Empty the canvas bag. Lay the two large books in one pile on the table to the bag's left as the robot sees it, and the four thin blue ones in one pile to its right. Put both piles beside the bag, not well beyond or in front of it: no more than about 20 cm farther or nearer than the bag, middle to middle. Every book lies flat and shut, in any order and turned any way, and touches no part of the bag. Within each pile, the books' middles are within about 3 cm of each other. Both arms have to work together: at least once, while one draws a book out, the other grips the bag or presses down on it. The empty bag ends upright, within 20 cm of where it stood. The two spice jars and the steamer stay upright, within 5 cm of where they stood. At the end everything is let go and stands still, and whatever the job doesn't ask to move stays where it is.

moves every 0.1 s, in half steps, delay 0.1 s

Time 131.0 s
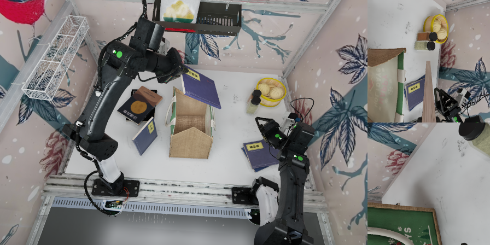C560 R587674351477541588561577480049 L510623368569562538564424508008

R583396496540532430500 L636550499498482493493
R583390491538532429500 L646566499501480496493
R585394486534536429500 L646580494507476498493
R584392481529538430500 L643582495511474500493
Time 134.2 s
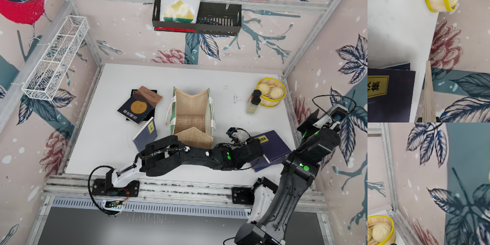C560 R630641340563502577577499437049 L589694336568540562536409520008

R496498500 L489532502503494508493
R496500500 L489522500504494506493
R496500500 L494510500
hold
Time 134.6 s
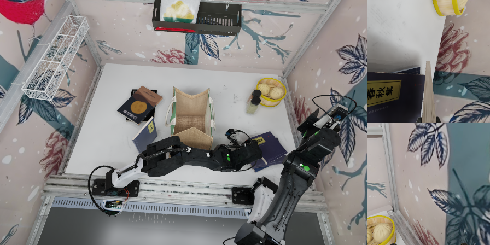C560 R630641340563501578578499437049 L587698336565542563539410520008

hold
hold
hold
hold
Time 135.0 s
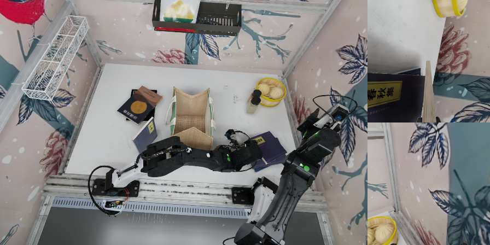C560 R629640340562501578578501438049 L587698336564542564538410520008

hold
hold
hold
hold
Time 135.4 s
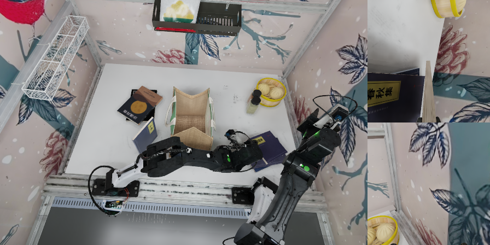C560 R629641340562502578578501438049 L587697336564541565538410520008

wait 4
L501508496497504503493
L500514494496506505493
L497532490494508510514
L495548485491510518507
L487568484486508525521
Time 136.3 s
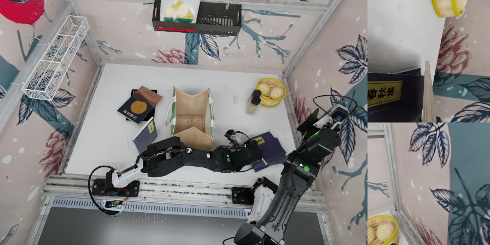C560 R629641340562502578578501438049 L587699336564542564539410520017

L479586481483508534513
L474592484480506540522
L472590485480504540514
L493566497484502530507
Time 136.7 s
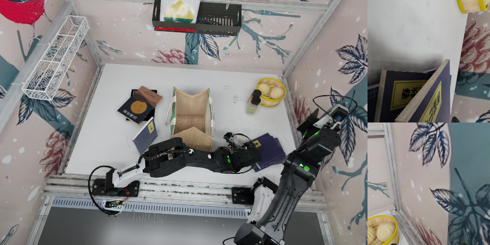C560 R629641340562502578578501438049 L584710334558555560552418524043

L510546508488500521500
L508518507493498506500
L494496500497498497500
L463502490497498503500
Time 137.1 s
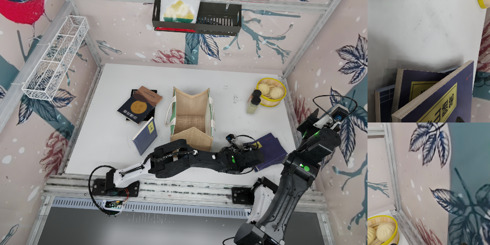C560 R629641340562502578578501438049 L587714334556558559555420525043

L440508483496498509500
L417496481498502527500
L411474476501506537500
L426418476512520546500
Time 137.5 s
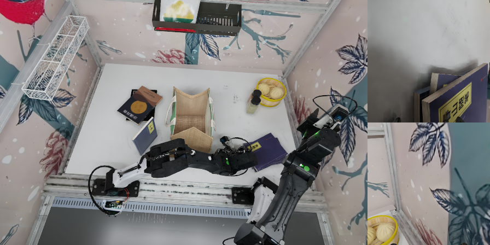C560 R629641340562502578578501438049 L577717332552562558562425525043

L433388478523532556500
L439380481529544563500
L443384482530552565500
L434384481528558567500
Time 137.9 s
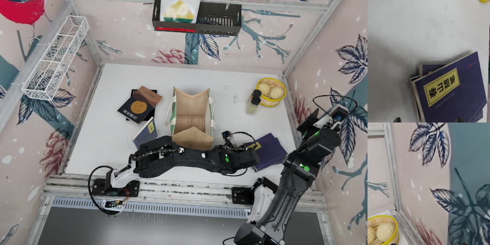C560 R629641340562502578578501438049 L572700329548566558579439504043

L428382481526562566500
L415376480520566564500
L407372481517568560500
L385374486511570556500
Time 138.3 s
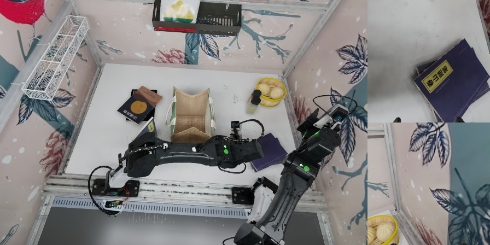C560 R629641340562502578578501438049 L565681326547570553588462472043

L371378491503568553500
L347396501496562548500
L337412501490558543500
L323440498484552541495
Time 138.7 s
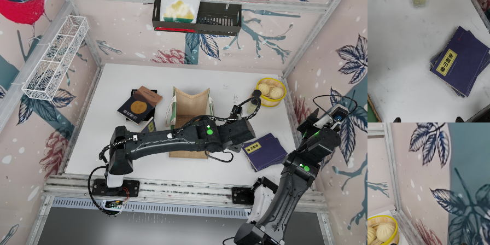C560 R629641340562502578578501438049 L548662329548577543582478447043

L318460494479546539495
L314480492475538536500
L312498487474532535500
L315510486472526532500
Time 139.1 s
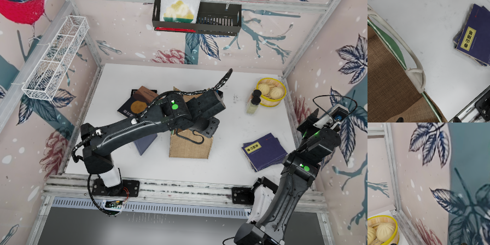C560 R629641340562502578578501438049 L522654335543585532576485437039

L318512483474520529500
L322518483477514526500
L325522481480510524500
L335528483482506525500
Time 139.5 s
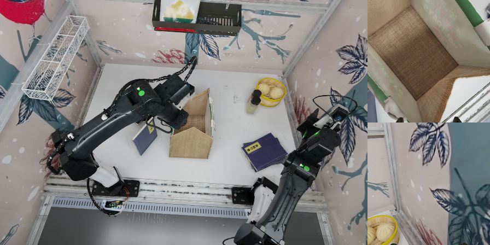C560 R629641340562502578578501438049 L496655340533591526577491437039

L345534485485502527500
L366536485487500527500
L382534484489498524500
L405526485491496518500
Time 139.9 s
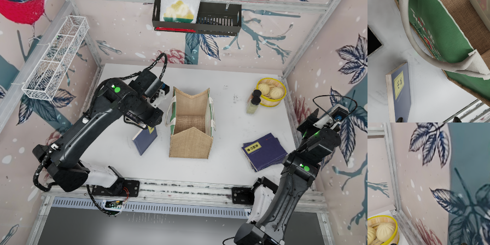C560 R629641340562502578578501438049 L475660343521595525580498440039

L420522484492496514500
L445514481492496510500
L463508479492496503500
L476504478493496502500
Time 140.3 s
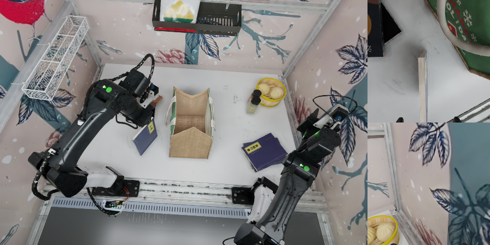C560 R629641340562502578578501438049 L466663345515595526582502443039

L482502476493498502500
L486498475494498500500
L486498475494498500500
L486498475494498500500
L486498475494498500500
L486500475494498500500
L486500475492498499500
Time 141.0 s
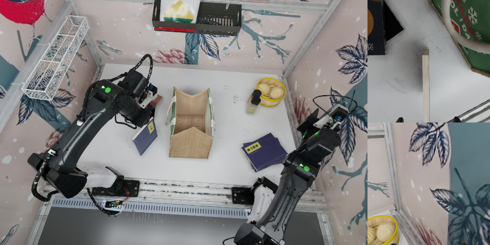C560 R629641340562502578578501438049 L466663344515595526582503444039

L487500478491498501500
L489502479491498501500
L491502479491500501500
L493502480491500501500
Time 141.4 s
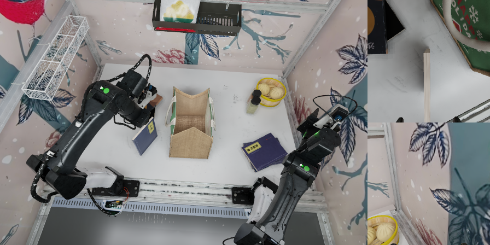C560 R629641340562502578578501438049 L465663344515595526583503444039

L493502480491500501500
L493502480491500501500
L493502480491500501500
L493502480491500501500
L494500483494500500500
L494498487
L497498492
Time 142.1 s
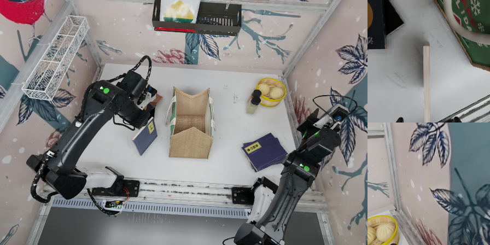C560 R629641340562502578578501438049 L464663342513596523583502444039

L500496496
L500496496
L500498496
L501498496
L501496496
L502496494
L502496494
L501496496
L501496496
L501496496
L507504503500500496500
L513510510502498494500
L513532511500498496500
L512552513498496495500
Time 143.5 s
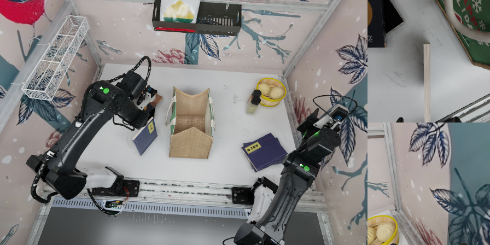C560 R629641340562502578578501438049 L464665342513597523583502444039

L510560513500498496500
L511558515501498496500
L511550515504498495500
L511546515504498495500
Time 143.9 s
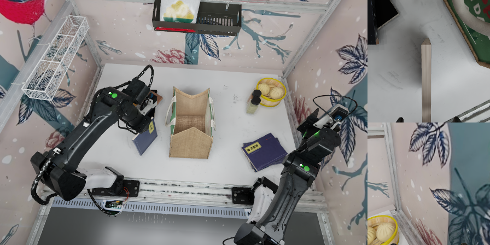C560 R629641340562502578578501438049 L464676342511598519583501444039

L509538510504498495500
L508530507504498495500
L505520504504498495500
L504514500501498496500
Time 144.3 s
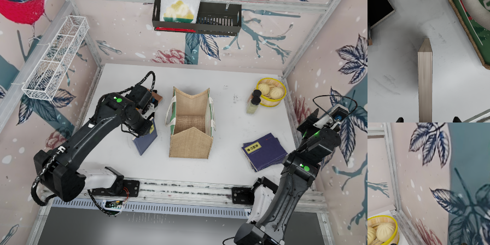C560 R629641340562502578578501438049 L464682342511598518583501444039

L503508499501498498461
L501506498499498497461
L501504498499498497484
L503504499499498497493
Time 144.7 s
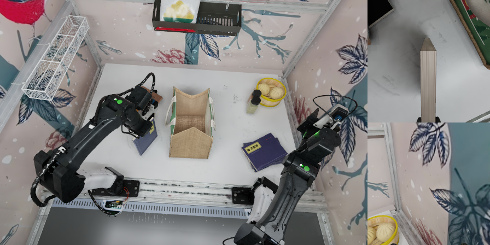C560 R629641340562502578578501438049 L463683342511598518583501445008

L500506496498498499493
L498506495497498501493
L497502492
L494496489
L493480491499500502493
L493464491503500499493
L495450496507500498493
L499442502510500495493
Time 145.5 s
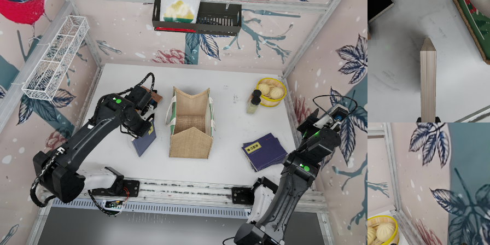C560 R629641340562502578578501438049 L463680341510598517583501445008

L503448508513500494493
L506458513514500492493
L505474510510500495493
L505482508508500497493
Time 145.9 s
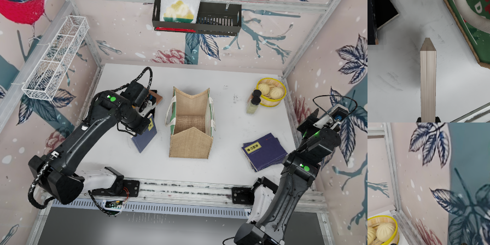C560 R629641340562502578578501438049 L463675342512597521583501445008

L504484506508500497493
L504484506506500496493
L504484506506500496493
L504486506506500496493
L503486508506500496493
L503486508508500497493
L503486508507500498493
L503486508507500498493
L503486508506500496493
L504486506506500496493
L504486506506500496493
L497476514514498501493
L489466522523494507493
L491434535540492507493
L493408545555492508493
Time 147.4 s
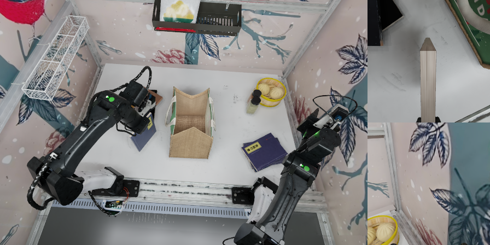C560 R629641340562502578578501438049 L462672343510596527583507445008

L503366548573494505493
L508340552585494501493
L519316550593496493493
L524306550597496488493
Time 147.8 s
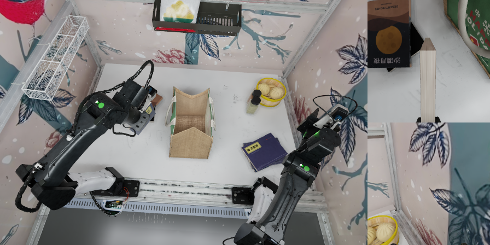C560 R629641340562502578578501438049 L464653347510581557580527447008

L539302543591492475493
L550300537588490466493
L573308528576486448493
L591316520565486433493
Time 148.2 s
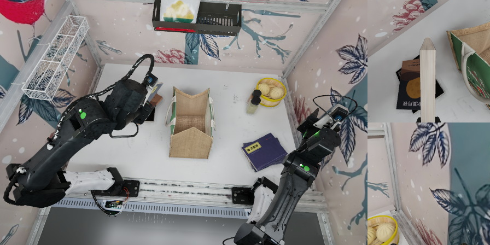C560 R629641340562502578578501438049 L474629349522552582581537455008

L608348514541484415493
L619374508521484401493
L625410499502488396493
L628432492490492393493
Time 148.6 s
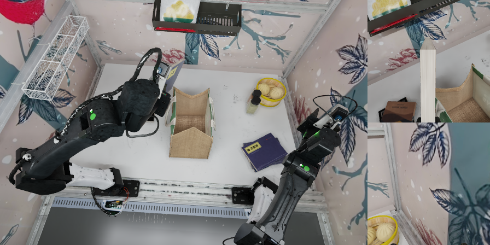C560 R629641340562502578578501438050 L494615349535533588590514459008

L630456486478494395493
L633470483471496397493
L638492481465498403493
L645508479462500410493
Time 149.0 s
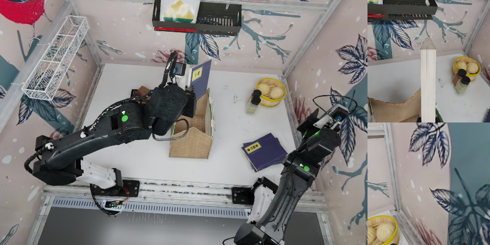C560 R629641340562502578578501438050 L515618346546530584588474461008

L649526476459502418493
L650542472458502426493
L649552470458502432493
L645558468458502437493
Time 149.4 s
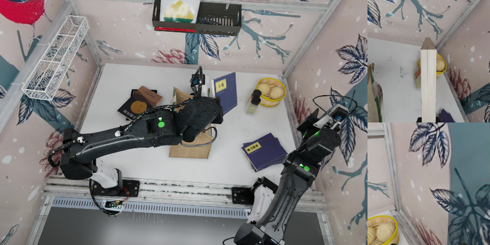C560 R629641340562502578578501438050 L537630342555534577578445469008

L641562469459504439493
L639562468459504439493
L637562467459504441493
L638568465458504443493
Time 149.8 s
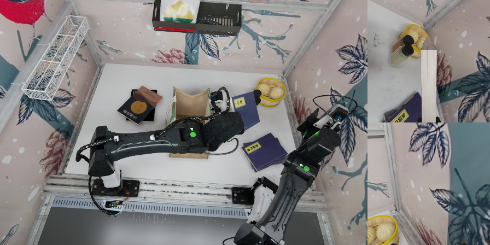C560 R629641340562502578578501438050 L557648338561539569566427482008

L639572464456506442493
L637566463457506440493
L634562464455506438493
L632558463455508438493
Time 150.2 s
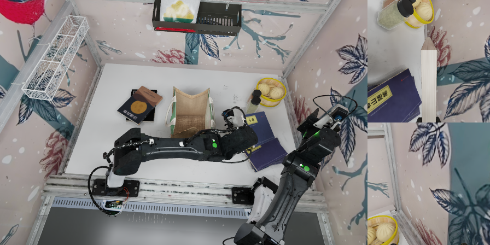C560 R629641340562502578578501438050 L575670333568544559556417498008

L618554466462508444493
L604550470466508450493
L574532480479504460493
L553518486489500468493
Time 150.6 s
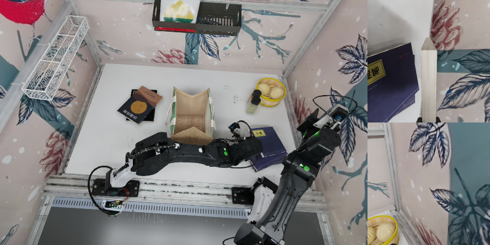C560 R629641340562502578578501438050 L588689330574546549546412513008

L535502492496500473493
L526500495500498478493
L517504494499500485493
L511514494499500491493
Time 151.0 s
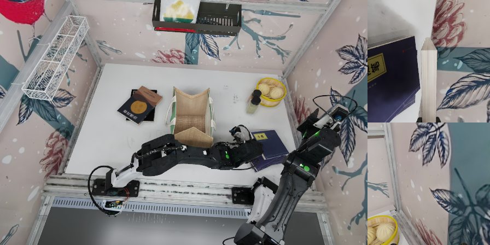C560 R629641340562502578578501438050 L590693330576543549542410514008

L509510493498500493493
L511502494499500491493
L513496494500500489493
L513496494500500489493
